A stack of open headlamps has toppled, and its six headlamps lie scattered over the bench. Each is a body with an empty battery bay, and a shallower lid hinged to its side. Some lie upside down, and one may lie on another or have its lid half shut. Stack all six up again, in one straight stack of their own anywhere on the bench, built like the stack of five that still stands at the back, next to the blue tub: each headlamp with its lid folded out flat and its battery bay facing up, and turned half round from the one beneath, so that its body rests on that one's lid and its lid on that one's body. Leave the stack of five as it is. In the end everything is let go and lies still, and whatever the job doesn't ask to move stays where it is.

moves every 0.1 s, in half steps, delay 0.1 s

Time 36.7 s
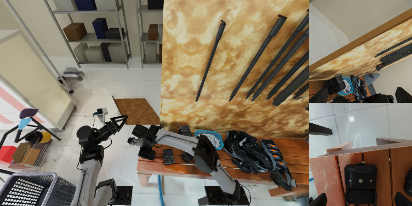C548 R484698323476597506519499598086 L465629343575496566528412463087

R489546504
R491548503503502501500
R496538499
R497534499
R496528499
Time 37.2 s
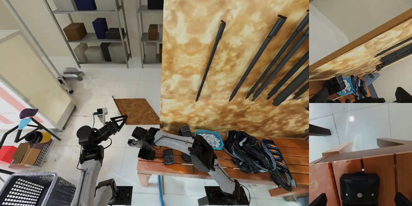C548 R482705324476597506520499598086 L465629343575496566528412463087

R497528499
R501530497
R503530497
R503526497
R505524496
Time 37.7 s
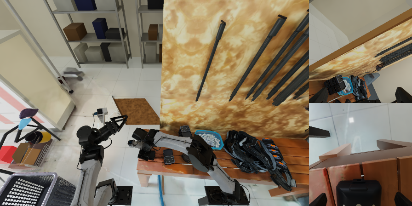C548 R482709324475597506520499598086 L465629343575496566528412463087

R505524496
R505520496
R503516497
R503512497
R505510496
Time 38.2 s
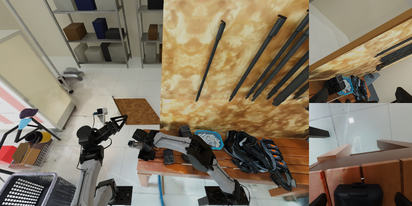C548 R482711324474596507520499598086 L465629343575496566528412463087

R504510494
R504510494
R504508494
R503506495
R501502496
hold
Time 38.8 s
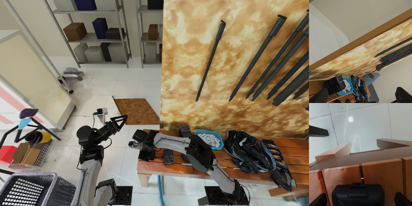C548 R482712324475597507520498598086 L465629343575496566528412463087

hold
hold
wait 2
R500500500500500500465
R500500500500500500465
R500500500500500500482
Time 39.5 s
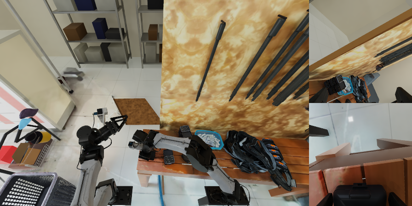C548 R482712324476597507520498598066 L465629343575496566528412463087

R500500500500500500491
R500500500500500500491
R500500500500500500491
R500490500
R500480500
R500460500499502503490
R502442499
R504422501494504513490
R504406505493508522490
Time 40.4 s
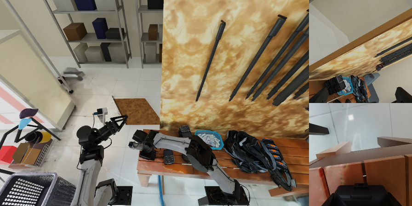C548 R483712323477597506520499598061 L465629343575496566528412463087

R511394507487512536490
R518390509484516546490
R522394514480520553490
R516398516479520558490
R511402513480520560490
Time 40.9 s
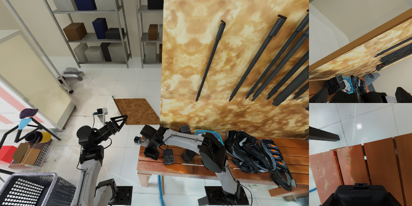C548 R489702322466594500527510596061 L465629343575496566528412463087

R511402513479518562490
R511400513481518563490
R511396515482518565490
R511394515483516567490
R511392513483516567490
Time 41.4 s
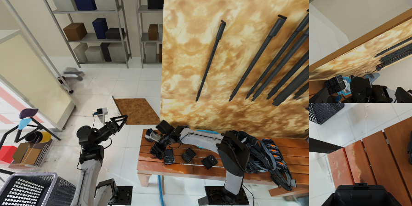C548 R498693323440579494537535586061 L465629343575496566528412463087

R513390514484516566490 L508506497500502500500
R517390513484516566490 L517512494500504500500
R519388513486514566490 L539526485500514500500
R520386514486514566490 L557542476499520498500
R518388515490512563490 L571558472497526499500
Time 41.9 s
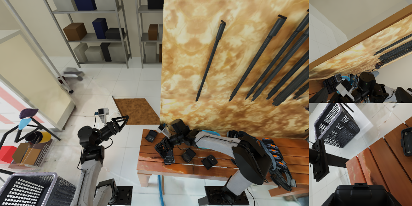C548 R505684324418557495536558573061 L469630342577496563527412461087

R517392513492512558490 L573560471497526499500
R515398512496508552490 L563552474500522500500
R516400511498508549490 L562552477500520500500
R521402512498508549490 L564554478500520500500
R523406511499508547490 L563552479500520500500
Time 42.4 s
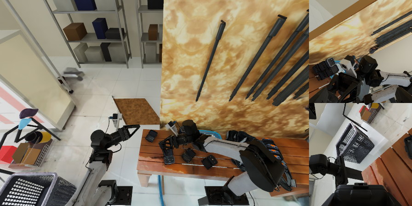C548 R510676325407536500528574561061 L483639335588496547519411458087

R525404511499510547490 L563554479502520499500
R527400510501510548490 L564554476504520499500
R528402507503510546490 L561550475504520501500
R527402510505510545490 L562548473506520500500
R524404509507508540490 L559542474508518499500
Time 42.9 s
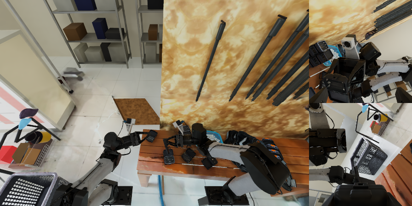C548 R515670326402517506518585550061 L497650329595497531511410458087

R523410507508508537490 L557542474506518500500
R519424506510504530490 L538530481506512498500
R516434503512504523490 L530522483508508497500
R514444504513502519490 L528522484506508498500
R512454504511502515490 L530526483502508499500
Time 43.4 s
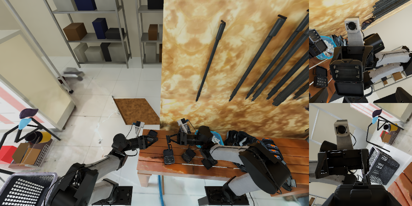C548 R517662327401503511508589546061 L506655325598496520506411455087

R512458504511502513490 L525526485502508499500
R511462502513502513490 L519522487
R511466502512502511490 L515520489503504501500
R509470503511502509490 L515518489501504502500
R508472506511502509490 L515522489501504502500
